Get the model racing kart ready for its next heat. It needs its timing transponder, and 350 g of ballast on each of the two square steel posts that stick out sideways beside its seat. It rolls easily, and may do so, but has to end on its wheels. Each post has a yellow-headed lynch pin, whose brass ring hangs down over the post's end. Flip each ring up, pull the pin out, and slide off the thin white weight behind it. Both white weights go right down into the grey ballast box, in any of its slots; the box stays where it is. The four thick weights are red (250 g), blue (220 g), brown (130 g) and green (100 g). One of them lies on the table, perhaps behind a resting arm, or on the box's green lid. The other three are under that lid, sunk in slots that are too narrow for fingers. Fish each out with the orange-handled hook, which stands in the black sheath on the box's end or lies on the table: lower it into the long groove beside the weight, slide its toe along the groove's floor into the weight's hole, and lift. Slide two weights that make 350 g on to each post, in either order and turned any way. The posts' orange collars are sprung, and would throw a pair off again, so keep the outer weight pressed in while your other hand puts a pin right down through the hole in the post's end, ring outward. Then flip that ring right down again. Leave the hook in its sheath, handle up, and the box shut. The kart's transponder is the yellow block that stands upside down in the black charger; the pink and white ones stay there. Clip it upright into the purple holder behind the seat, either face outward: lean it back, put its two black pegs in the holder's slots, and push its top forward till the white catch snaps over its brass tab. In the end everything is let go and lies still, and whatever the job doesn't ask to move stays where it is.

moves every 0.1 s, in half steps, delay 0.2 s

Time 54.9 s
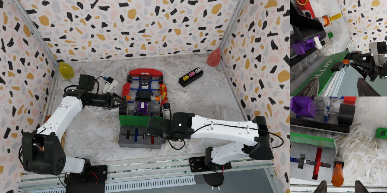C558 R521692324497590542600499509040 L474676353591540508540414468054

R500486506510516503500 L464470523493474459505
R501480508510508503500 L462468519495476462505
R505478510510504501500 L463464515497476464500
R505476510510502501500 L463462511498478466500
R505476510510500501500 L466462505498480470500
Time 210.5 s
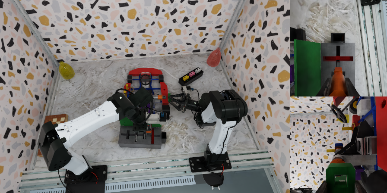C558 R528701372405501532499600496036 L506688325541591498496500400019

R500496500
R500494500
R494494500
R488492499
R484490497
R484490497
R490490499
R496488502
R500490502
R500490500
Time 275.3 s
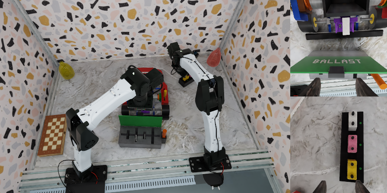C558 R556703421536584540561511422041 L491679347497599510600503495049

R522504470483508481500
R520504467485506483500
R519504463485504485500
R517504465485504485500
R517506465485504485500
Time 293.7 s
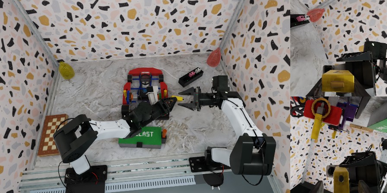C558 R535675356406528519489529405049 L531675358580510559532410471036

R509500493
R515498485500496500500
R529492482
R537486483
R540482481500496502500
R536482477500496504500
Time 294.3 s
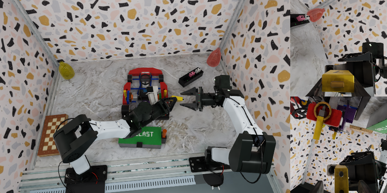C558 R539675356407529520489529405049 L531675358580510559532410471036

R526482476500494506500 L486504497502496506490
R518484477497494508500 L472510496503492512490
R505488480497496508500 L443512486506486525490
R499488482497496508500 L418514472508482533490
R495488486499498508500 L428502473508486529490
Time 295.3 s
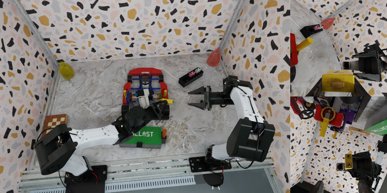C558 R546673355407531519492533406049 L517673352570519569550418471036

R466538560516472467500 L419542484512470557490
R471536562519472463505 L426552491512470559490
R474536560521470463505 L428554493512468559490
R478536555523468462500 L434552497514468557490
R480536551523468462500 L436548499514468557490
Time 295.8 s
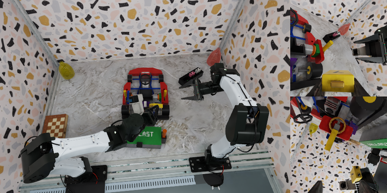C558 R539678365410544507513540409051 L507674348555527579571434474036

R483536543521466459500 L442552504514468557490
R483536539519466459500 L447560508512468559490
R485538535517466459500 L455562513512468559490
R488540531515466459500 L461556515514468557490
R492542527515466459500 L469546518514470553490
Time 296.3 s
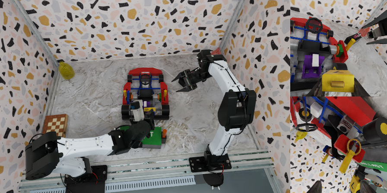C558 R533683379423564499542549424054 L500682347530534589591462484036

R494542528515466457500 L475540518516472549490
R494544524517464457505 L479534516515474543490
R494544524517464457505 L481530515513478539490
R497548520515464457500 L483516511510482529490
R498548522515464457500 L483504509509486521490
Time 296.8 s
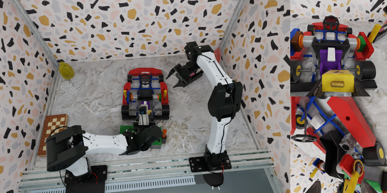C558 R529687388439579496564547440056 L498692349509534594599489495036

R501550520515464455500 L484496505507490515490
R503550518517464455500 L484496501505492512490
R503552516517464455500 L486498501503494512490
R503552518517464455500 L488500501503494510490
R503554518519466455500 L488500499503496510490
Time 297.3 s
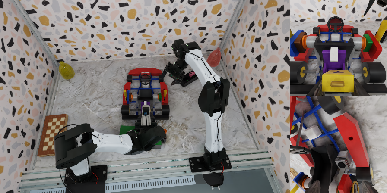C558 R526694395461592498586535464058 L498695351500531595600497501036

R503556518519466455500 L488500499501496510490
R505544512514474467500 L488500499501496510490
R505546510512476469500 L490502499499498508490
R507546509508480471500 L494502500500498506490
R508550507506480472500
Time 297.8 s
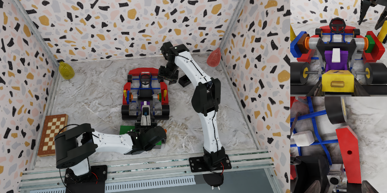C558 R524700398480598504596521484058 L497694351498529596600499502036

R504546502504484476500
R506544500504484478500
R506542500503486480500
R504542498503486480500
R502534498501488482500
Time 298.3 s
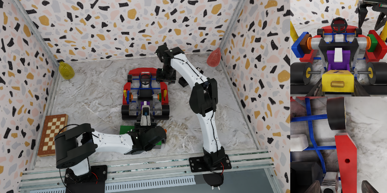C558 R523705399490599510599510494058 L496694351496529595600503503036

R502530498501488484500
R504528498501490484500
R506528498499492486500
R506528494497494488500
R507528492495494490500
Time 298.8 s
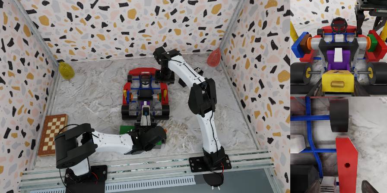C558 R523707400495599513600505499058 L496694351496529595600503503036

R507528492495496490500
R507528492495496490500
R507526492495496492500
R504516494496498496500
R504504498
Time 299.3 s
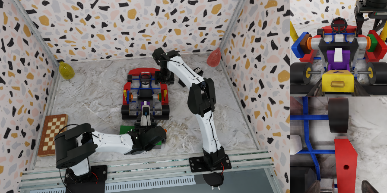C558 R523709400498599512600502501058 L496694351496529595600503503036

hold
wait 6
R502510504 L502502506
R505522508504502502500 L501504512498500500490
R508534507504504500500 L501506516
R508532507 L503504516496500498490
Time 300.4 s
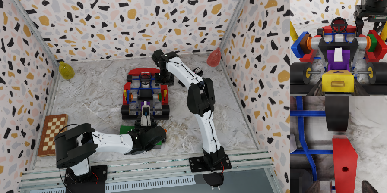C558 R524711399500599511600500502058 L496695351496529595600503503036

R505516512506504502500 L501504518
R503500516508504505500 L501502514
R503496516508504505500 L499504510
R503500510506504502500 L499504508
R504504506 L499504508
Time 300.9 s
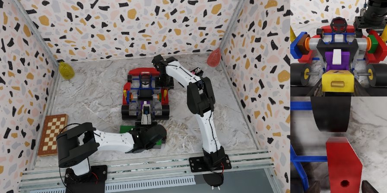C558 R524719399501600510600499502058 L497695352496530595600502504036

R502498506 L499504508
R502500506 L500504506
R502500506
R504500504
R504494504
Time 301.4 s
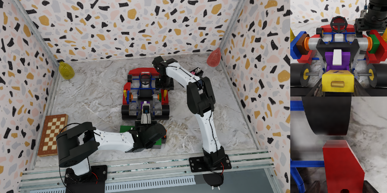C558 R525722399501600510600499502058 L496696353496531595600502503036

R501486508
R501484508
R502484506
R502484506504502502491
R502484506502502500491
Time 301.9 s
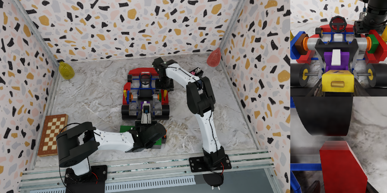C558 R525724399501600510600499502058 L497696353497531595600502503036

R502484504502502500482
R502484504502502500483
R498486504502500502490
R494486504502500504494
R494486504502500504494
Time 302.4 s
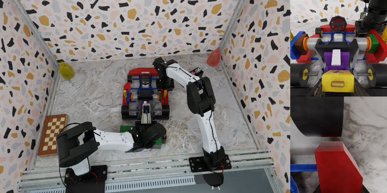C558 R526724399502599510600498501040 L497696353497531595600502503036

R494486504502500504494
R494486504502500504504
R494486504
R496486506
R496488506
R495488510506500502500
R495488514508500503500
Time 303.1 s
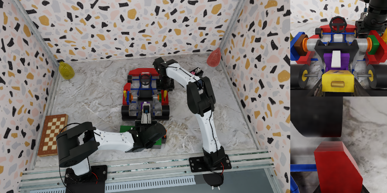C558 R526724398501600508600499501040 L497696353497531595600502503036

R495488516508498501500
R495488516508498501500
R495488516508500501500
R495488516508500501500
R495488516508500501500
R495490516508500501500
R495490516508500501500
R497490514508500503500
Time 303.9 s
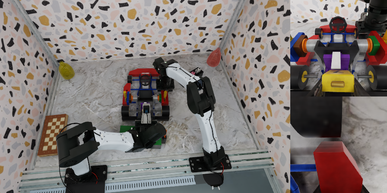C558 R526724397501600507600499500040 L497696353497531595600502503036

R497490514508500501500
R497490512508500501500
R497490512508500501500
R499490512506500500500
R499492510506500500500
R499492508
R500492504
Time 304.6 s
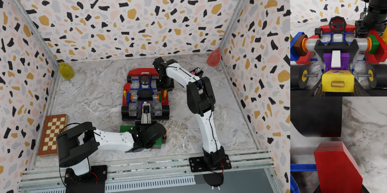C558 R525724398501600509600499501040 L497696353497531595600502503036

R500494500
R500494500
R502494498
R502494498
R500494498 L498500502
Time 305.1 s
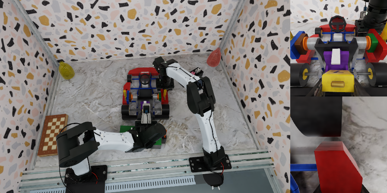C558 R525724399501599510600499502040 L497696353497531595600502503036

R500494498 L496498504500498500490
R500494498 L498498504
R502494498 L498496504500496500490
R500494498 L500496504
R500494498 L500496502
R500494498 L502492502
R502496498 L502490502
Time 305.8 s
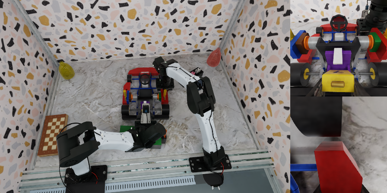C558 R525724399501599510600499502040 L496696354496532595600503504036

R500496498 L504490502
R500496498 L504490502
R500496498 L504490502
R502496498 L502494502
R500496498
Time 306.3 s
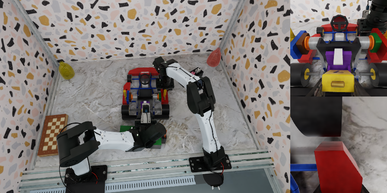C558 R525724399501599510600499501040 L496696354495532595600502504036

R500496498
R500496498
R502496498
R502496498
R500496498 L502506506
R500496498 L501514512
R500496498 L501522514498502500490
R502496498 L503522512496502500490
L506520506494504500490
L504524504490504499490
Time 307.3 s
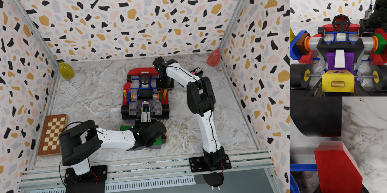C558 R525724399501599510600499501040 L495697355493531595600503506036

L504528504486504501490
L502528504484504501490
L502528502482506503490
L502528502480506501490
L502526500480504501490
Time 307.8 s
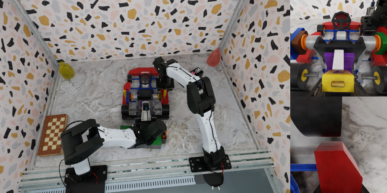C558 R526723399501600510600499501040 L496699357493535594600502507036

L504522500482504501490
L502520496486504501490
L502520494490506501490
L502518494492506501490
L502516494492504501490
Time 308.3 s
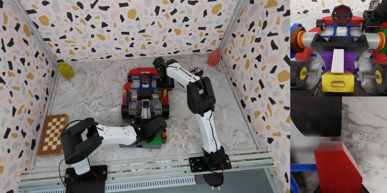C558 R526723399502600510600498500040 L495700359493541591600502507036

R496500502 L502514496494504502490
L502510496
L502506498
hold
hold
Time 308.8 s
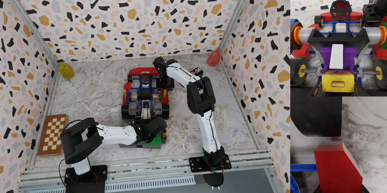C558 R526723399502600510600498500040 L496702358494544590600503505036

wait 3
L498508498492502501490
L498512496484504505490
L498510500470506504490
L496508502458506505490
R502500496 L494506506450506504490
R503502492 L494506504444506504490
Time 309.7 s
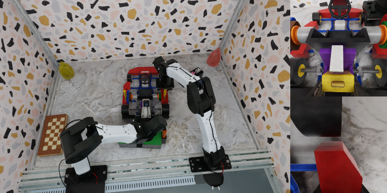C558 R525723400501599512600499501040 L496702359494549587600503505036

R503502490 L496504500446504502490
R503502490 L496504498450504502490
R500502494 L496504498460502503490
R500500496 L500504500466502502490
R500500496 L500504502468502502490
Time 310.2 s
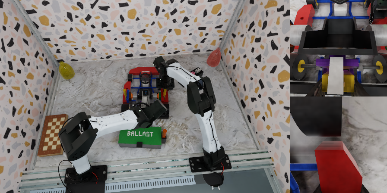C558 R526723400501599511600499500040 L496702363495572569600504503036

R500500496 L500502500476500500490
L500502500482500501490
L500500500488500501490
L500500500490500501490
L500500500494500502490
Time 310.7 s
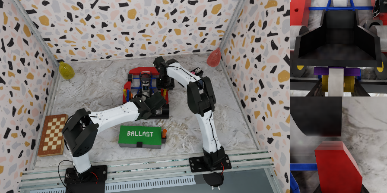C558 R526723400501599511600499500040 L496703364495581558600504502036

hold
hold
hold
hold
hold
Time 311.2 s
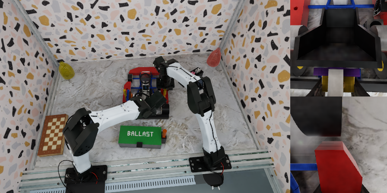C558 R526723400501599511600499500040 L496703364495583556600505502036

hold
hold
hold
R500500498498500500521 L500500502500500500524
R500500498500500500521 L500500502500500500524
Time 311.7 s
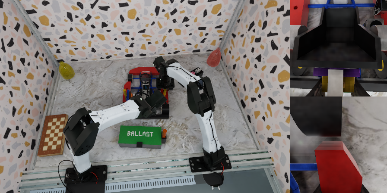C558 R526723400501599511600499500040 L496703364495583555600505502036

R502524494494500498513 L500498502500500500516
R514612471473502488500 L500490502
R519676463455502479500 L500490502
R517674465457502479500 L500492502
R512642475465502483500 L498492502
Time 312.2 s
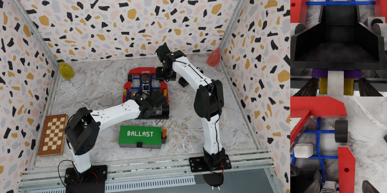C558 R524702404492596528600508501060 L496704364495584553600505502058

R510590477473502488500 L496482494508498501500
R507544482481502491500 L495472486514498499500
R505498488486502495500 L497454464524500500500
R500466500494502498500 L494436441532500498500
R498472504 L498436442532500496500
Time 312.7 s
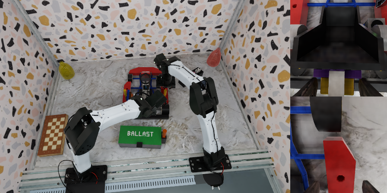C558 R526717399499599514600501501060 L496704364494584554600505503058

R502494498492502497500 L497446460529498494500
R505512492490502495500 L492464477522494496500
R502518494490502495500 L487478485516494497500
R502516498492502495500 L491480483514496497500
R500516502494502498500 L493480483514496497500
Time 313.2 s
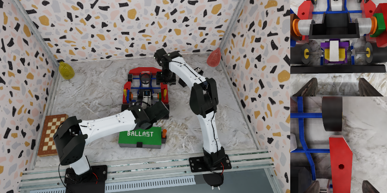C558 R526709400499599514600501501060 L497694354497576565600504500058

R500520502494502498500 L493478483514498497500
R500524502494502498500 L493478483512498497500
R500524502494502498500 L491480483512498497500
R500524502494502498500 L493484487510498499500
R500524502494502498500 L491488491508496499500
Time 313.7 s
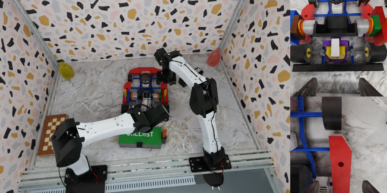C558 R526708400499599514600501501060 L497692351498573569600504500058

R500522504494502498500 L490492495508496499500
R500520502 L490494495506496500500
R500512500 L490494495506498500500
L490494495506498500500
L490494495
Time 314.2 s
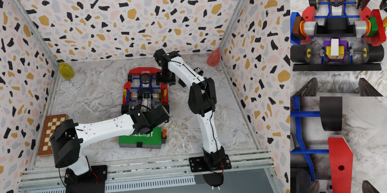C558 R526710400500599511600500500060 L497691351498571570600503500058

L494494498
L498496500
hold
hold
hold
